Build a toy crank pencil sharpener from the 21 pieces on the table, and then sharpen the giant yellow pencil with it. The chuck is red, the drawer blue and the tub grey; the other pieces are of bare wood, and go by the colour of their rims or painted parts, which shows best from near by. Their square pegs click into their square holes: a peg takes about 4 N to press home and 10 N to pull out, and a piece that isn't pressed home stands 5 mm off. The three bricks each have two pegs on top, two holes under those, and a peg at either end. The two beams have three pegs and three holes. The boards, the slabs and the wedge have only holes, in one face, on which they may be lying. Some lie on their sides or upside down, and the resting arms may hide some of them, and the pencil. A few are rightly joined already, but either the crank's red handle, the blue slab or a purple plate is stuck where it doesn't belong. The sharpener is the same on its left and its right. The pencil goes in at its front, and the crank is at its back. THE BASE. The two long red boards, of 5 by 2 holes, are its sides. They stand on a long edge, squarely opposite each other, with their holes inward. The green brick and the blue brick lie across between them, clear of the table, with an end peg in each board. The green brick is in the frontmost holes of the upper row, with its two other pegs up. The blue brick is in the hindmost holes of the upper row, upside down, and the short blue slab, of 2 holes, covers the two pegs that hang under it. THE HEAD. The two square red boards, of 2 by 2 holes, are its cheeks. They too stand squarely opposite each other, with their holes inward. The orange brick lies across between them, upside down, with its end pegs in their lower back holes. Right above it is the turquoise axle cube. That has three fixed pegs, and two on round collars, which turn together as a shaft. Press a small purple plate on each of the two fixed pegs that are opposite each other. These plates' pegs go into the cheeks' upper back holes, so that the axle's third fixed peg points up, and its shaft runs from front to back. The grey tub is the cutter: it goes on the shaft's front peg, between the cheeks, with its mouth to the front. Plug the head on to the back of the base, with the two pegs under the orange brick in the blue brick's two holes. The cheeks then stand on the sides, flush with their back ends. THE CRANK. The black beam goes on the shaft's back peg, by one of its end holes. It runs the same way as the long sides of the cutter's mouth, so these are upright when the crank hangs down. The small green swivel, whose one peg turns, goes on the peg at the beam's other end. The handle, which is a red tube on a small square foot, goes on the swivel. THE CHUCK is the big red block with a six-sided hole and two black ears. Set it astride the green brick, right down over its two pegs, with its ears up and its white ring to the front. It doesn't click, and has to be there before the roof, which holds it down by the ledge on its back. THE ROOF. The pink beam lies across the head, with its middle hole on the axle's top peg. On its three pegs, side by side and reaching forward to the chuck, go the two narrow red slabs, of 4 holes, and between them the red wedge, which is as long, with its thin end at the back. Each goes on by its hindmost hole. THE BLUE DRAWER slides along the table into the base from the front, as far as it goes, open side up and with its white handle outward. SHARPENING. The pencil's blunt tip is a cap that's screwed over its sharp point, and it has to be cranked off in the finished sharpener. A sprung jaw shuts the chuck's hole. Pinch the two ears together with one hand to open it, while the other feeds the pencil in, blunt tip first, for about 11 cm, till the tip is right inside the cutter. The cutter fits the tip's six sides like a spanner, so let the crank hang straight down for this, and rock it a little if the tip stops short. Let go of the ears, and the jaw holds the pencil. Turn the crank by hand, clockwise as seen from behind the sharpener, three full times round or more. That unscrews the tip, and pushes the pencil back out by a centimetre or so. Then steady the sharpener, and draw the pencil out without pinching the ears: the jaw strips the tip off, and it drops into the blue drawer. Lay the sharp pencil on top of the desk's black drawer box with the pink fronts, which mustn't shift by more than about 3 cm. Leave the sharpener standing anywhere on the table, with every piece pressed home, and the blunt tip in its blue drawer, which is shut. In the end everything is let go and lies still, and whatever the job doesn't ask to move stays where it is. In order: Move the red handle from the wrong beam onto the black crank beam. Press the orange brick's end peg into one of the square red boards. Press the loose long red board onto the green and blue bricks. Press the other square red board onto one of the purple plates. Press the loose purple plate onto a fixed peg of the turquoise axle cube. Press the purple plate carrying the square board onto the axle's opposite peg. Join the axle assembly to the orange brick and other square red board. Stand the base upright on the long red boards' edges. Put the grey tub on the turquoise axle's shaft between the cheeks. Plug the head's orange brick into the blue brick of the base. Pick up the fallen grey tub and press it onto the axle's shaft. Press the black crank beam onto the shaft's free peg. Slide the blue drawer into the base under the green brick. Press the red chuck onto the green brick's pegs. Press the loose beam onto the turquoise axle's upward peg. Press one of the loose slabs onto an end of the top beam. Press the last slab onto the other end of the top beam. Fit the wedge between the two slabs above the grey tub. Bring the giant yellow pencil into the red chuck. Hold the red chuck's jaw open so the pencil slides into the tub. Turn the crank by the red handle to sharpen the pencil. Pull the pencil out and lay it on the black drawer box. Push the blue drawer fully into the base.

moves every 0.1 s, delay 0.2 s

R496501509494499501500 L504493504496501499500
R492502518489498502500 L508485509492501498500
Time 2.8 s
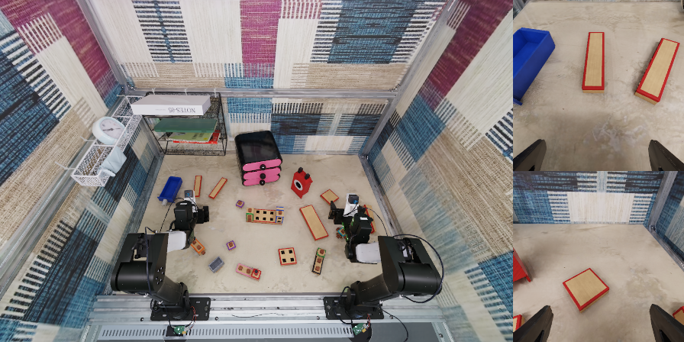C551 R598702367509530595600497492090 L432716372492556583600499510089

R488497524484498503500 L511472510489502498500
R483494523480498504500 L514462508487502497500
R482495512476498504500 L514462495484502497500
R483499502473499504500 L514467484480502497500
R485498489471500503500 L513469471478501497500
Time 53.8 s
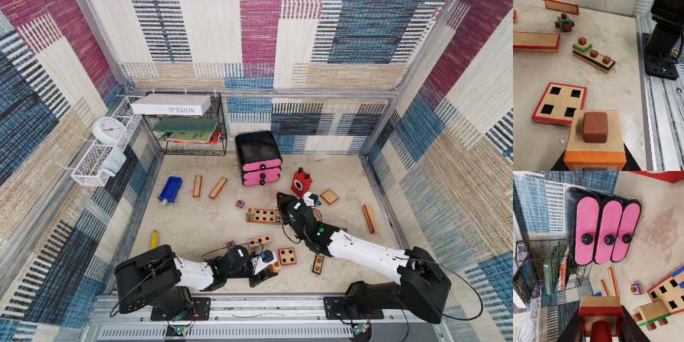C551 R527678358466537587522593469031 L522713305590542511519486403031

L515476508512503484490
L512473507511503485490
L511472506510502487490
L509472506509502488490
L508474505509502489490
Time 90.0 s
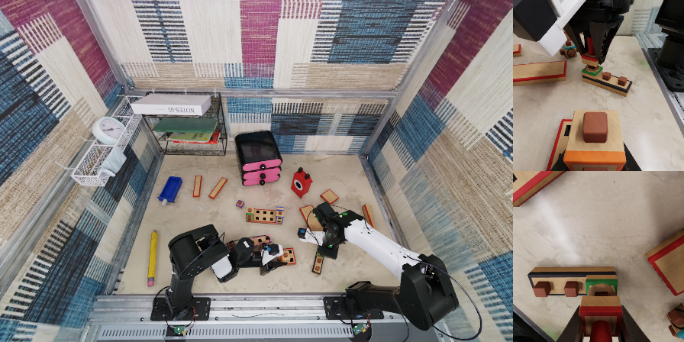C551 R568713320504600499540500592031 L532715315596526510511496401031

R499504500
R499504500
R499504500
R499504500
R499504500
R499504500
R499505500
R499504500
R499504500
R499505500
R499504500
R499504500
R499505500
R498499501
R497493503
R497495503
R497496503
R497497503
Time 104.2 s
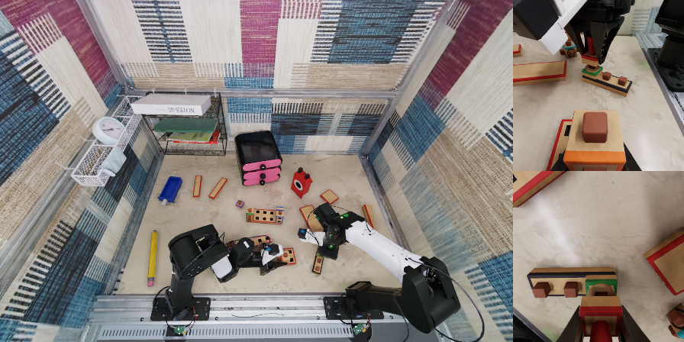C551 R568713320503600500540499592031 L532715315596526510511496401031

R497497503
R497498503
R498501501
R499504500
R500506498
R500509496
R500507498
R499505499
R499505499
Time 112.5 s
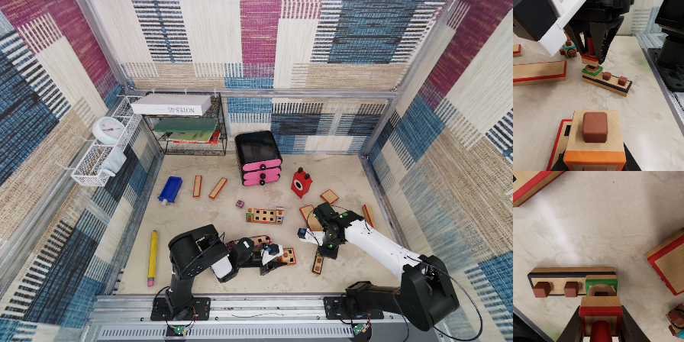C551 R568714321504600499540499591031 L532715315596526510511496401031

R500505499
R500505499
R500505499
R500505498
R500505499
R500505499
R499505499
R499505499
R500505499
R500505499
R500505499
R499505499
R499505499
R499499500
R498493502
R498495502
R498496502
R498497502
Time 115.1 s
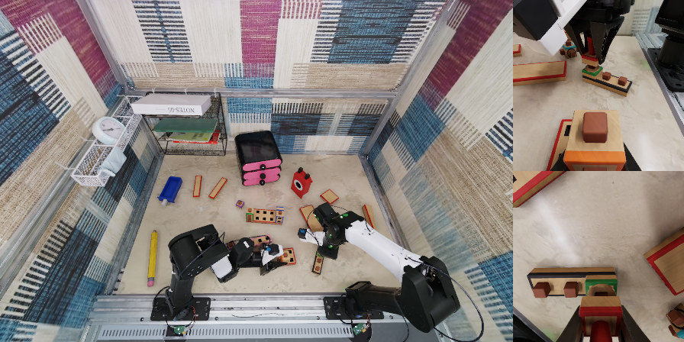C551 R568714320503600500540499591031 L532715315596526510511496401031

R500505499
R500505499
R499505499
R499505499
R499505499
R500505499
R499505499
R499505499
R500505499
R500505499
R499505499
R499505499
R500501499
R500497499
R500493500
R500489500500500500490
R499490500499499499490
R498491502499498499490
R497495504
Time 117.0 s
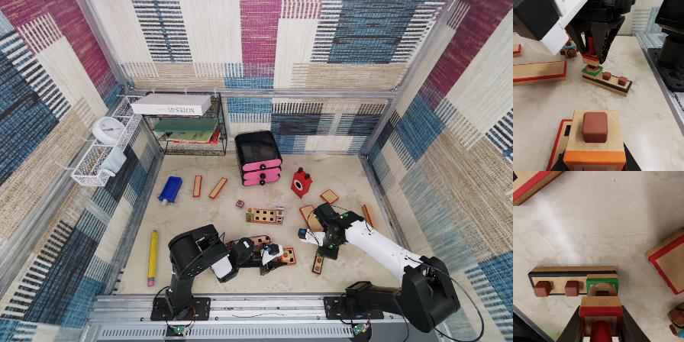C551 R569713320504600499540500591031 L532715315596526510511496401031

R497499504
R497498504
R497498504
R497498504
R497498504
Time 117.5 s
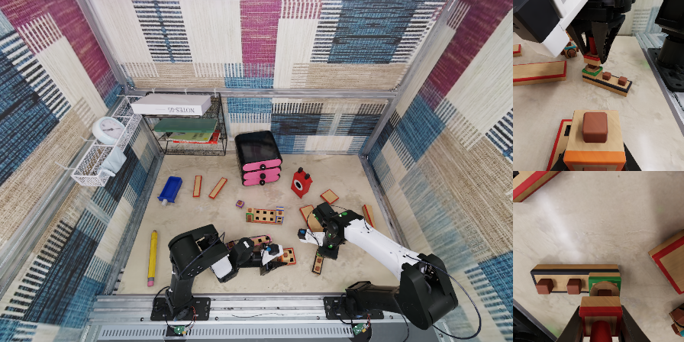C551 R569713320505600497540501592031 L532715315596526510511496401031

R497498504
R497498504
R497498504
R497498504
R498498504
R498498504
R498498504
R498498504
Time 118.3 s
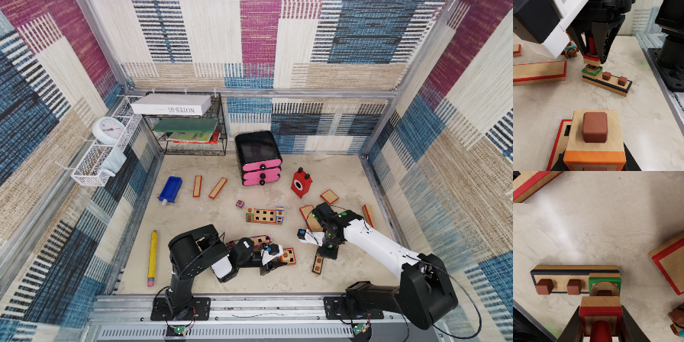C551 R568713320505600497539501592031 L532715315596526510511496401031

R498498504
R498498504
R498498504
R499498503
R500498501
R500498500
R501498499
R501498499
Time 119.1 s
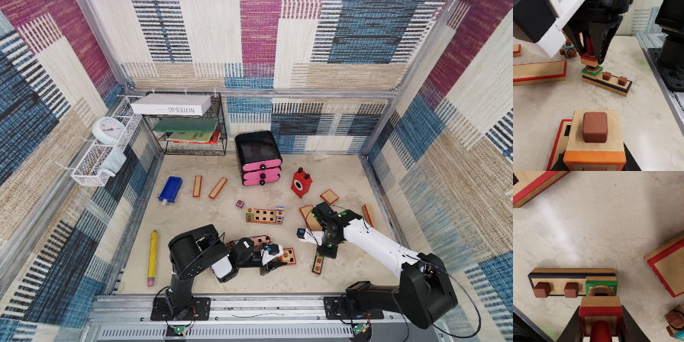C551 R568713321504600499539500592031 L532715315596526510511496401031

R501498499
R501498499
R501498499
R501498499
R501499499
R501499498
R501499498
R502499498
R502500498
R503501497
R503502497
R503503497
R503504497
R502506497
R502507497
R502508497
R503507496
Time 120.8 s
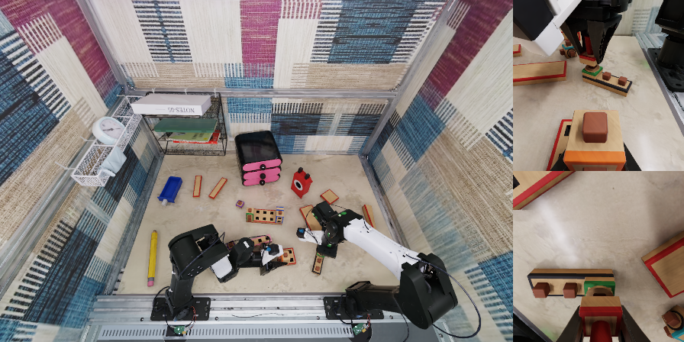C551 R567713321504600499538499592031 L532715315596526510511496401031

R503506495
R503505495
R503505495
R504505495
R504505495
R503505495
R503505495
R503505495
R503505495
R503505495
R503505495
R503504496
R503504496
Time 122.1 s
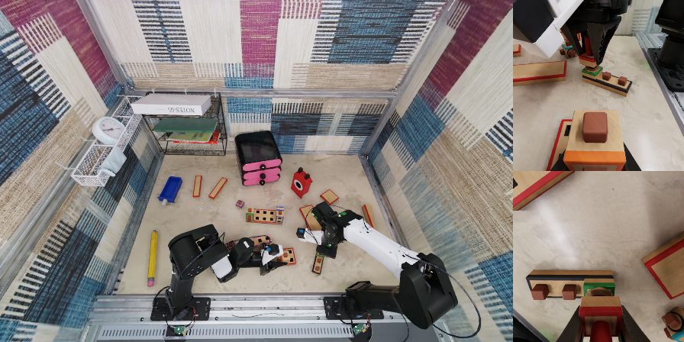C551 R567713321504600500538499592031 L532715315596526510511496401031

R503504496
R503504496
R502504496
R502504496
R502504496
R502504496
R502504496
R502504496
R501496498
R500488500500500500490
R503484500
R504479500500501500490
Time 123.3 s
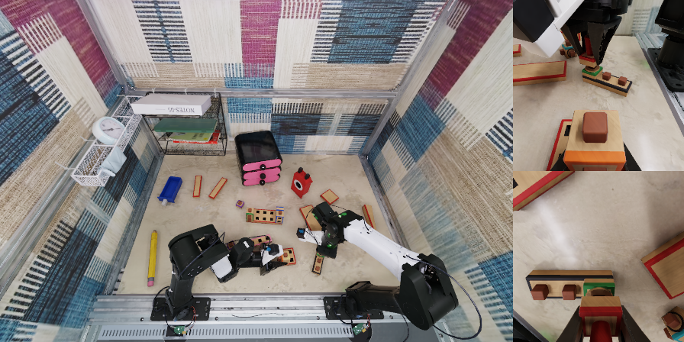C551 R568713321504600500538499592031 L532715315596526510511496401031

R504478502
R503480502501502500490
R501489502
R499496502
R498500503
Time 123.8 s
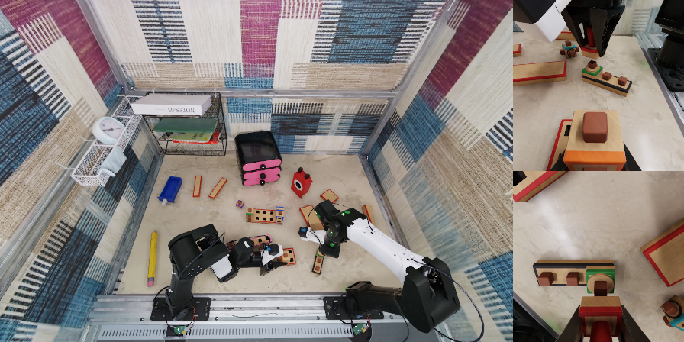C551 R569710320504600498539500592031 L532715315596526510511496401031

R498503503
R498505503
R497505504
R497504505
R497503505
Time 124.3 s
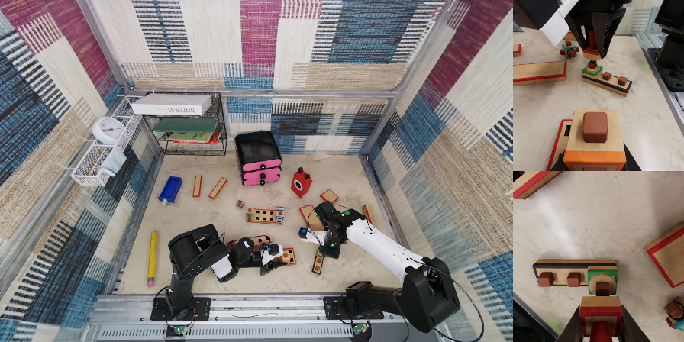C551 R569711320505600498539500592031 L532715315596526510511496401031

R497501504
R498499504
R498498504
R498498504
R498498504
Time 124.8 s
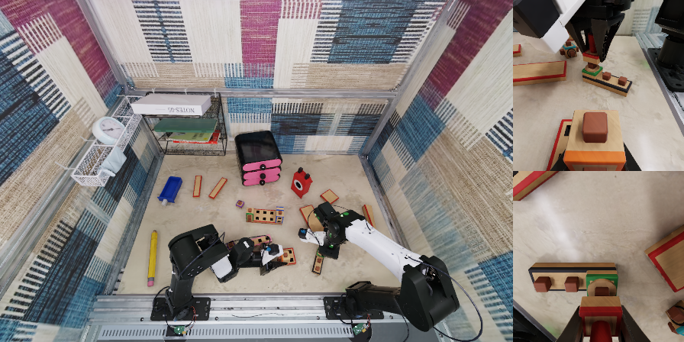C551 R569713320505600498540500592031 L532715315596526510511496401031

R498498504
R498498503
R498498503
R498498503
R498498503
R498498503
R498498503
R498498503
R499498503
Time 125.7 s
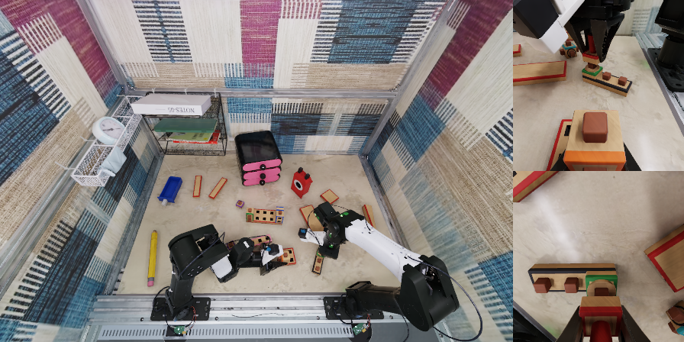C551 R569713320505600498540500592031 L532715315596526510511496401031

R499498504
R499498503
R498497504502499501490
R496497505
R496497505
R497497504
R499498503
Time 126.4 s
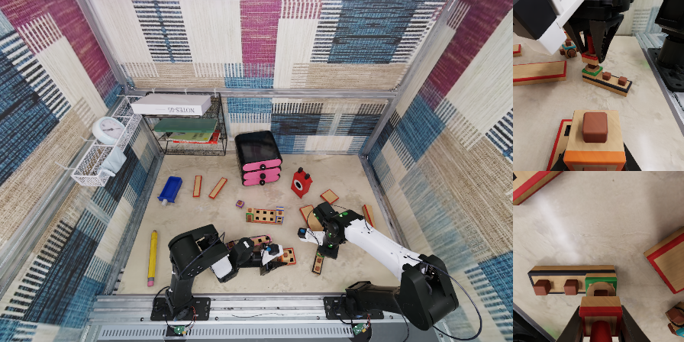C551 R568713321504600498540500592031 L532715315596526510511496401031

R499498503
R499498503
R499498502
R499498502
R499498502
R499498502
R499498502
R499498502
R499498502
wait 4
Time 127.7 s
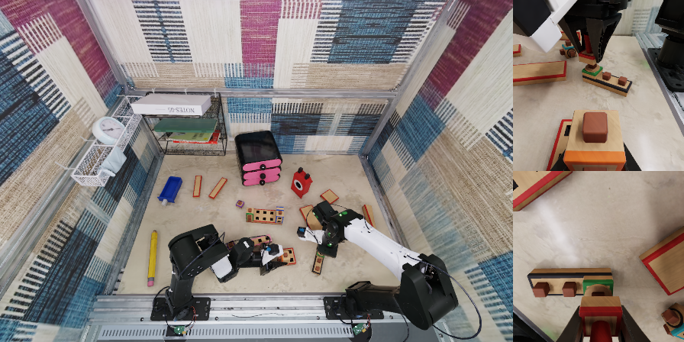C551 R568713322504600500540499592031 L532715315596526510511496401031

R501501499
R501502499499500499490
R501504498
R502505497498500499490
R502505498
R502505497497500498490
R502505497497500498490
R503505497
R502504497
R502505497
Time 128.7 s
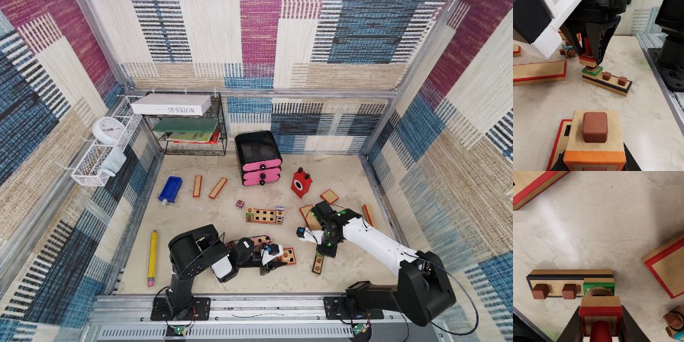C551 R568714322505600498540500592031 L532715315596526510511496401031

R502506497497500498490
R502507497497500498490
R502506497
R502506497498501499490
R503506497
R502506497
R502506497
R503506497
R503506497
R502506497
R502506497
R502506497
R503506497
R503506497
R502506497
R502505497
R502506497
R503505497500500500490
R503504496
R503503496501500501490
R503502496502500502490
R503502495
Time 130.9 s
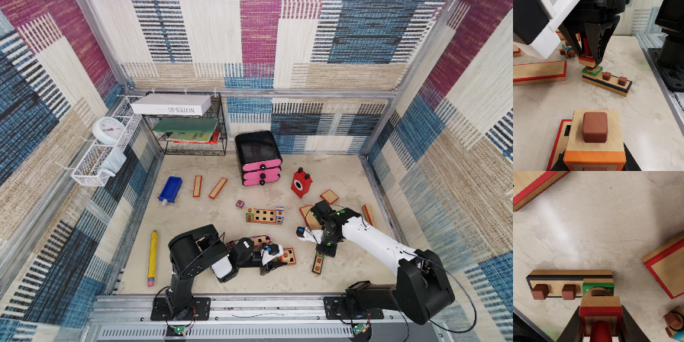C551 R568714322505600497540500592031 L532715315596526510511496401031

R503502495
R503503494
R504503493
R504503493
R504503492
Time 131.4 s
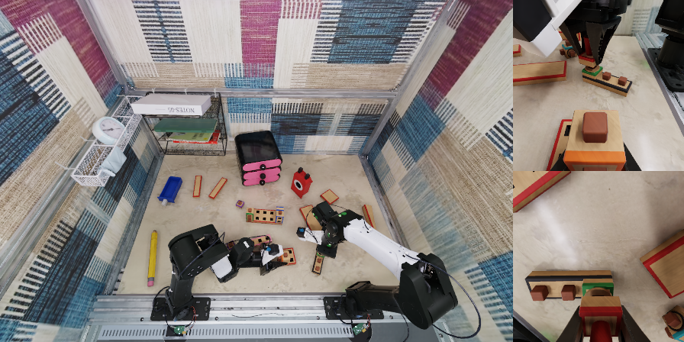C551 R568713322504600500540499592031 L532715315596526510511496401031

R504503492
R504503491
R505503491
R505504491
R505504491
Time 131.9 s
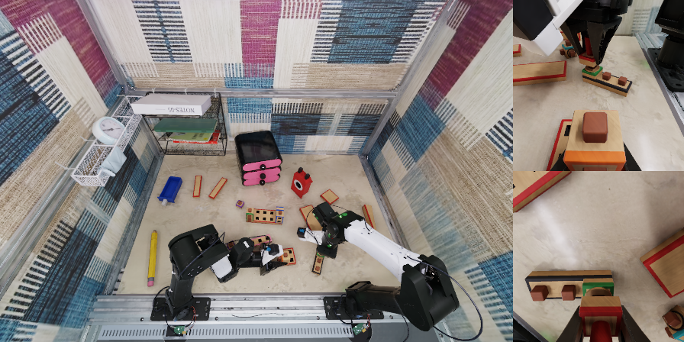C551 R568713322503600501540498592031 L532715315596526510511496401031

R505504491
R505504491
R505504491
R505504491
R504504491
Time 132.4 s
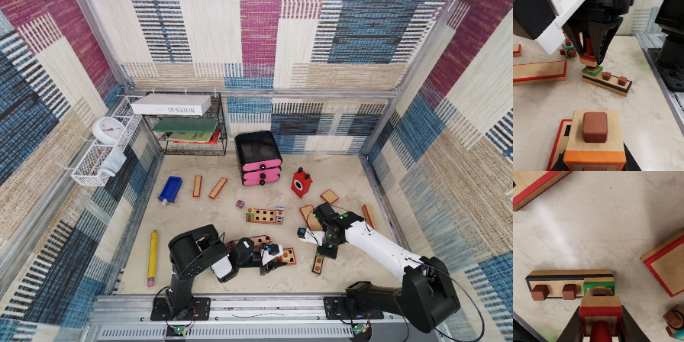C551 R568713321503600501540498592031 L532715315596526510511496401031

R503502493
R501499498
R501498499
R501498498
R501498499
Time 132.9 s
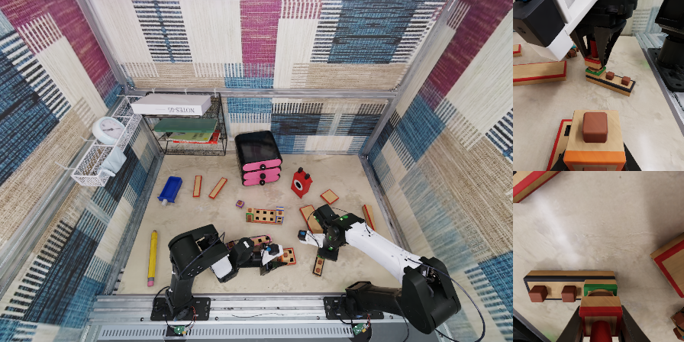C551 R569715319503600499540499592031 L532715315596526510511496401031

R501498499
R501498498
R501498499
R501498499
R501498499
R501498498
R502501497499500499490
R503504495498501499490
R504508493496501498490
R504510492496502498490
R505512490495502497490
R506514488494503496490
R506512488493502496490
R506510489494502496490
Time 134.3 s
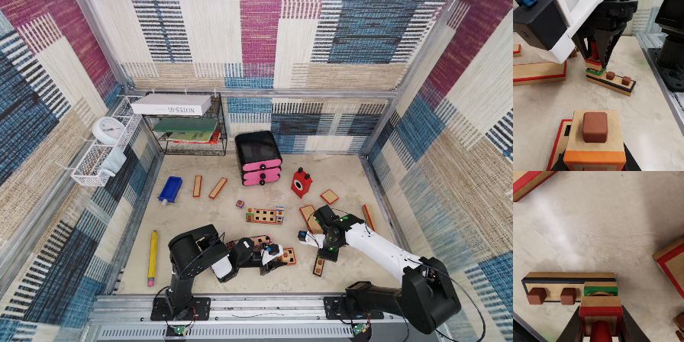C551 R569716319503600499540499592031 L532715315596526510511496401031

R506510489494502496490
R506510489494501496490
R505507492495501497490
R504504495497501498490
R502501498498501498490
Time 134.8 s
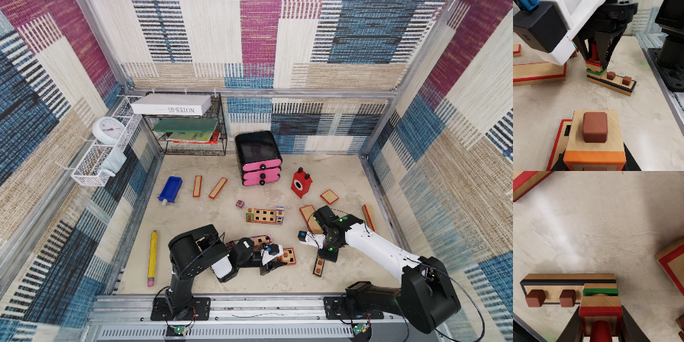C551 R569716319503600499541500591031 L532715315596526510511496401031

R501497501500501499490
R501498501
R501498500
R501498500
R501498500
R501498500
R501498500
R501498500
R501498500
R500498501
R500498503
R499498503
R499499503
R499499503
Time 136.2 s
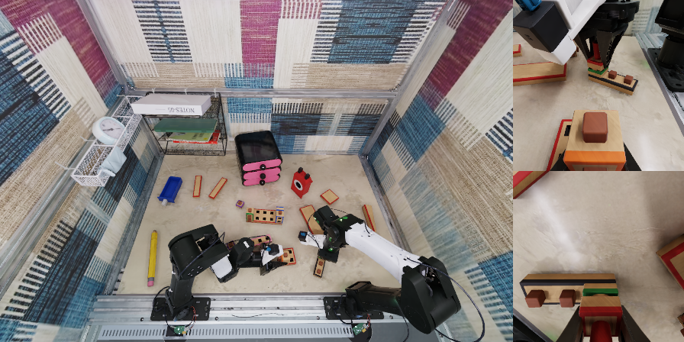C551 R569716318504600498542500591031 L532715315596526510511496401031

R499499503501500500524
R499499503501500500524
R499499503501500500521
R500499503
R500500503
R499500503
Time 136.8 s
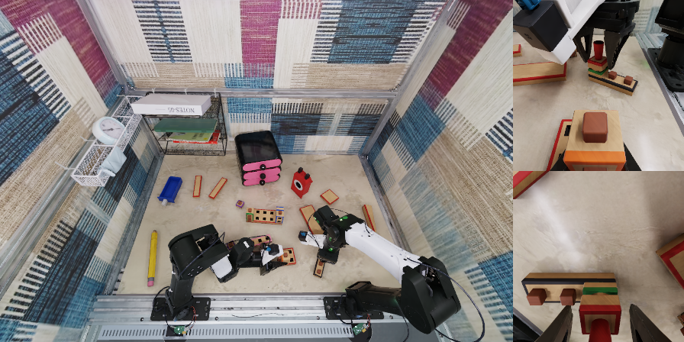C551 R569716318504600498542500591053 L532715315596526510511496401031

R499500503
R499500503
R499491504
R498482504
R498465506501501500532
R499454504500502500532
R498459521504518503517
R497470538507533505500
R498495555508548508500
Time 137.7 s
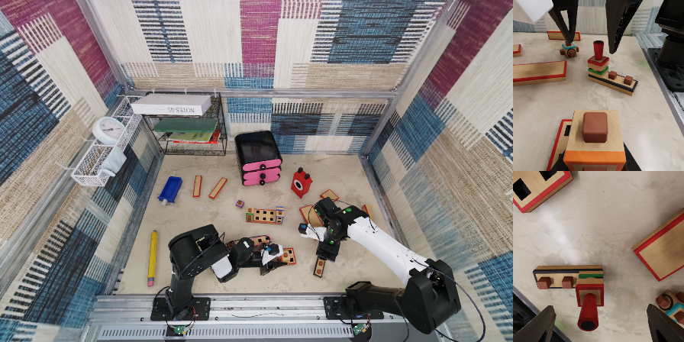C551 R568704323503600501544498590085 L532715315596526510511496401031

R497513568509555511500
R497523567510551512500
R496522565513546513500
R495520552512533511500
R494523540510523509500
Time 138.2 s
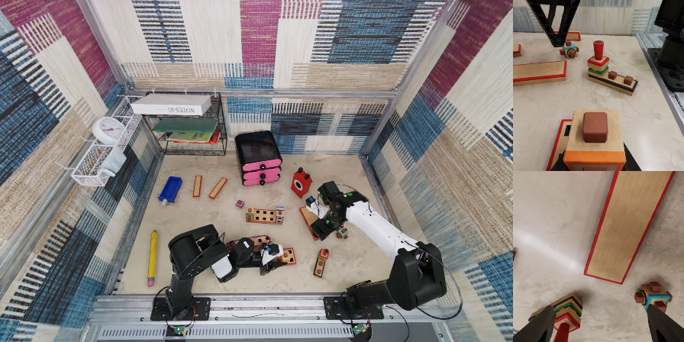C551 R570704340500600508585496553085 L532715315596526510511496401031

R494525526506513506500
R495527516503507504500
R497518511503504503500
R497511509503502502500
R498506508503501502500
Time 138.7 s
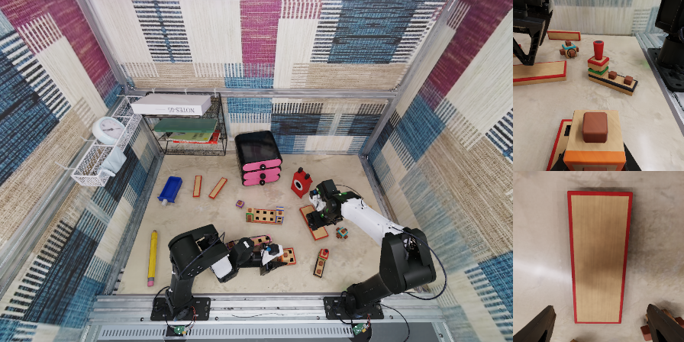C551 R570712350497599515595498530085 L532715315596526510511496401031

R498505507503501502500
R497502508503500502500
R496498509504500502500
R497498508504500502500
R497498508504500502500
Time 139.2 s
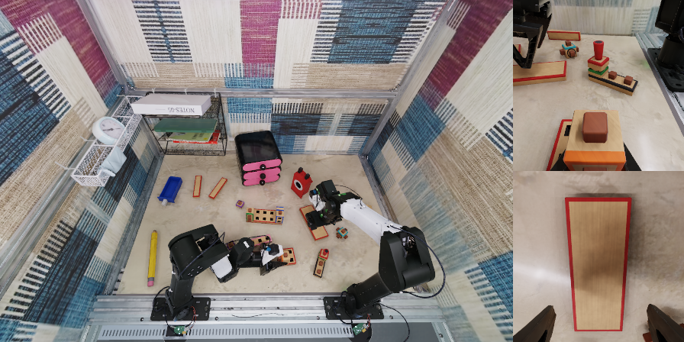C551 R570713351496599516596499529085 L532715315596526510511496401031

R497498508504500502500
R497498508504500502500
R497498508504500502500
R497499507504500502500
R498499505
R499500502
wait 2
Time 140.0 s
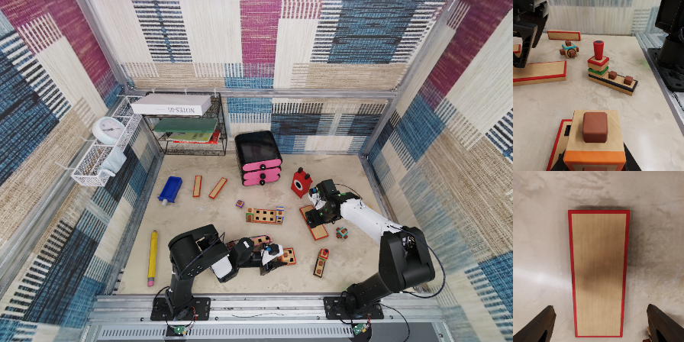C551 R569712353495598520596499529085 L532715315596526510511496401031

hold
hold
R501501498
hold
hold
hold
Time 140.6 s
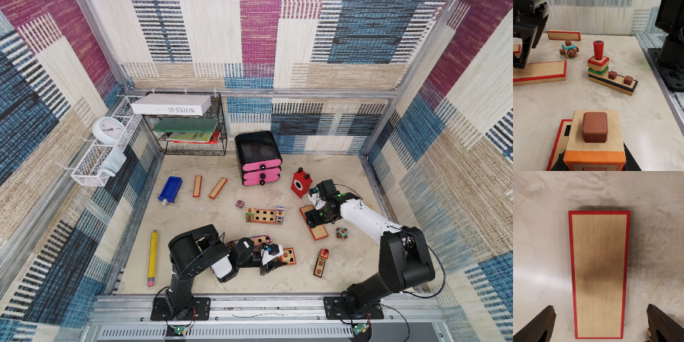C551 R569713353495598520596499529085 L532715315596526510511496401031

hold
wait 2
R499507504
R498514508501500501500
R497521509
R497527508
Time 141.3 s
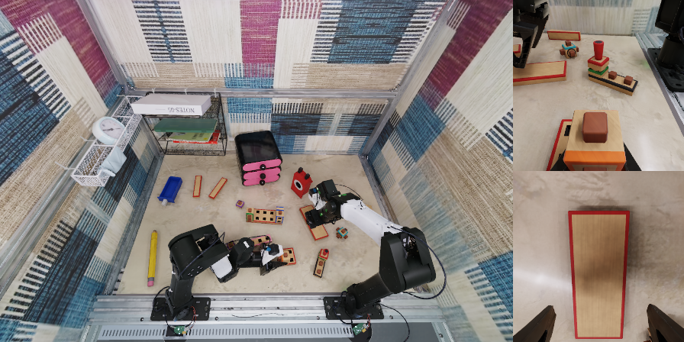C551 R569712354494598521596499529085 L532715315596526510511496401031

R497527507
R497524508
R497519508
R498517506
R498513504
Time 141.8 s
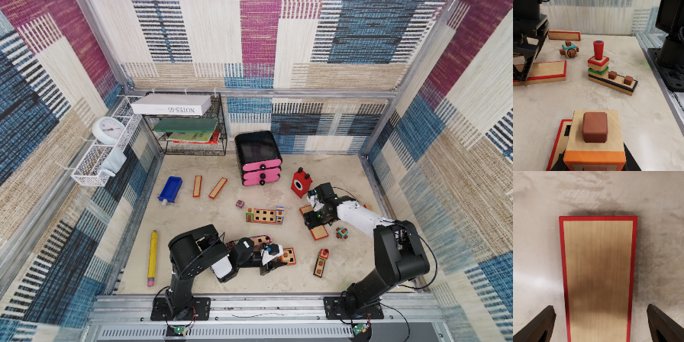C551 R569720356494597522596500529085 L532715315596526510511496401031

R499510502
R499508501
R500508499
R500508499
R500508499
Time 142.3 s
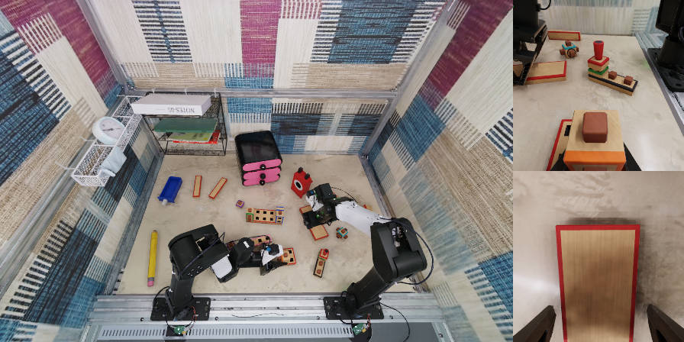C551 R568721357493597523596500529085 L532715315596526510511496401031

R500508498
R500508498
R500508498
R500508498
R500508498
R500507498
R500505499
R500502500
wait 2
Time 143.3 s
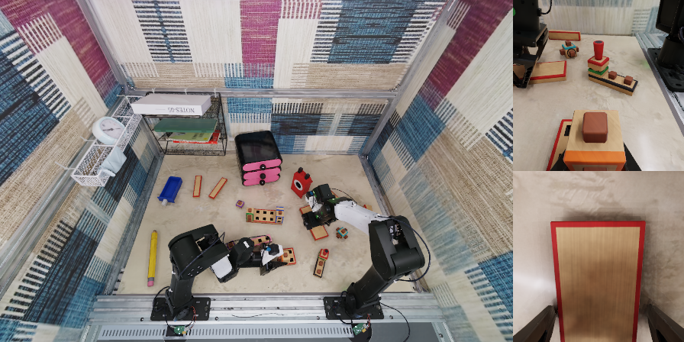C551 R568723357494598521596500529085 L532715315596526510511496401031

R500500500500500499460
R500500500500500499460
R500500500500500500460
R500500500500500499460
R500500500500500499460
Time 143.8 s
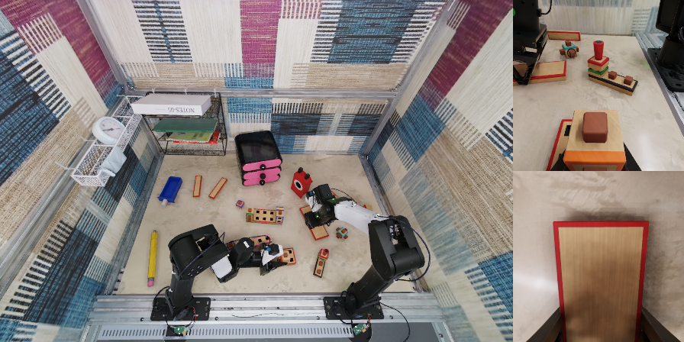C551 R568723357493597521596500529063 L532715315596526510511496401031

R500500500500500499460
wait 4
R500490502
R500480504
R500459505
R499441507
R497421505502498500490
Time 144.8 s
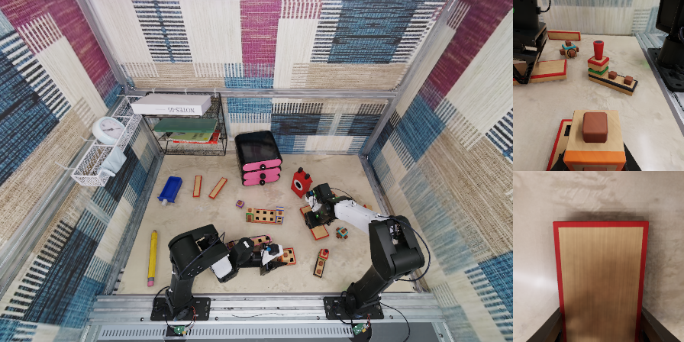C551 R568722357494598520596500529063 L532715315596526510511496401031

R497410501501496500490
R493409499499491499490
R488414496497487498490
R477434495495476497490
R466455496491467495490
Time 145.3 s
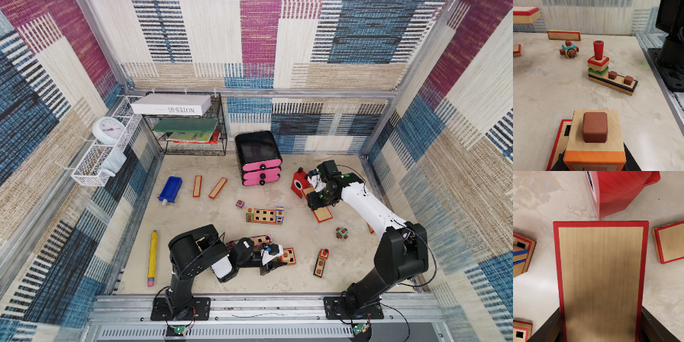C551 R566692365492596526595499531063 L532715315596526510511496401031

R449486499490453494490
R436504503491444495490
R431518500493439497490
R430523499495438499490
R441523493497446501490
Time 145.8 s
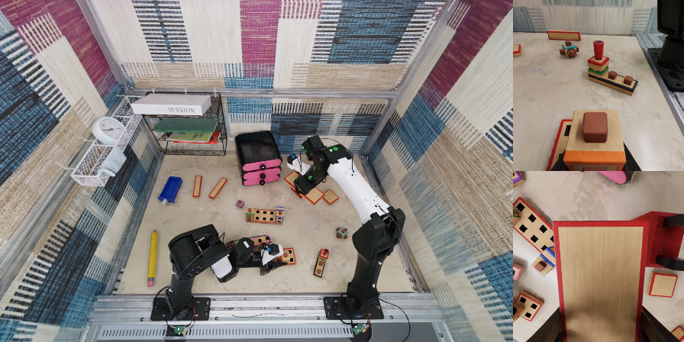C551 R547679373487598517571498570063 L532715315596526510511496401031

R451521490499453502490
R466519484499466503490
R473516485500476503490
R480514486500485503490
R483513488501491503490
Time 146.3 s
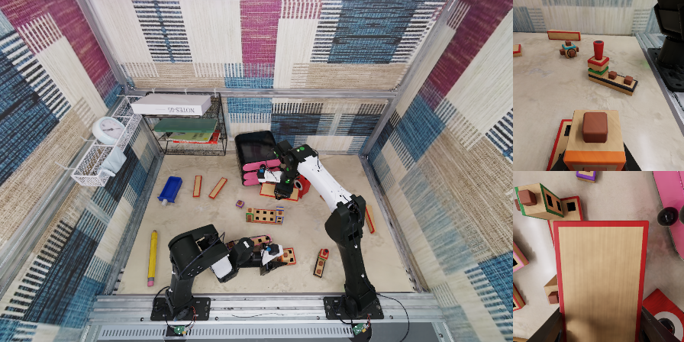C551 R526692374482598503521501598063 L532715315596526510511496401031

R486508490501494504490
R487501492502496505490
R489489496504497506490
R491483497504498506490
R492479497504498505490
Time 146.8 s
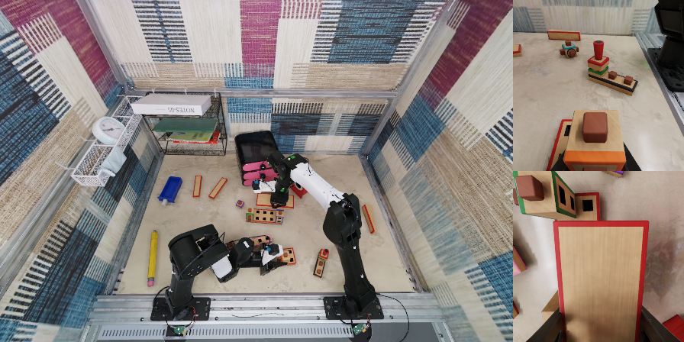C551 R522702371484599498513504599063 L532715315596526510511496401031

R493477496503498505490
R494478495503498505490
R494478495503498505490
R495478495503498505490
R495478494502498504490
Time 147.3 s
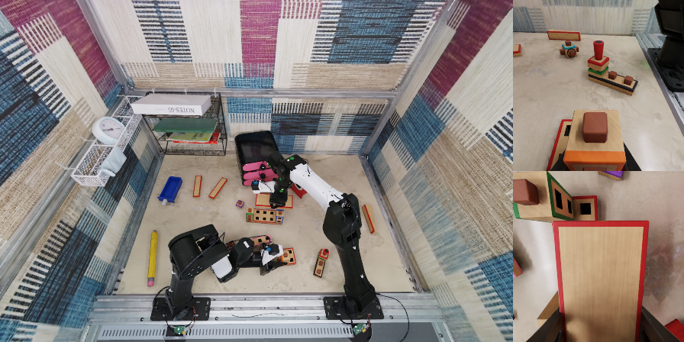C551 R521703371483599499513503599063 L532715315596526510511496401031

R495479494502498504490
R495479494502498504490
R495479493502498504490
R495479493502498504490
R495479494502498504490
R496479494502498504490
R496479494502498504490
R496479494502498504490
R496479494502498504490
R500500500500500500490
R500500500
R500503500
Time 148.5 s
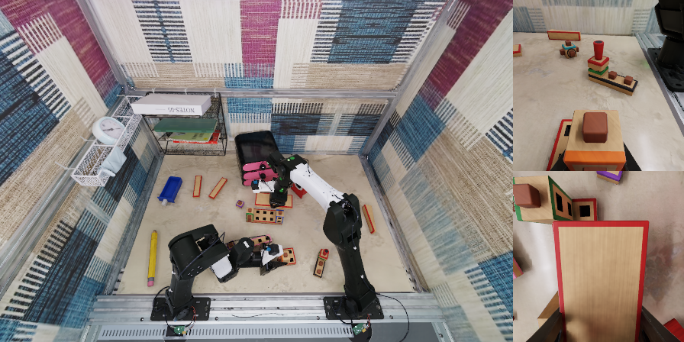C551 R521702371482598501513502599063 L532715315596526510511496401031

R500503500
R500503500
R500503500
R500503500
R500503500
R500503500
R501504500
R501505499
R501505499
